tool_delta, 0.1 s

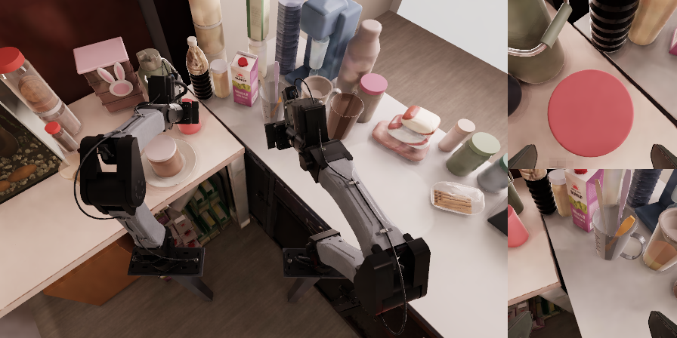R 75 622 506, -24 55 80, 96 1 29, 92. L -247 722 645, 2 72 69, 100 0 -3, 91. Camera 849, -1 86 51, 100 1 0

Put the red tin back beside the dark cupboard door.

R478500506501492498501 L498500500501500501501
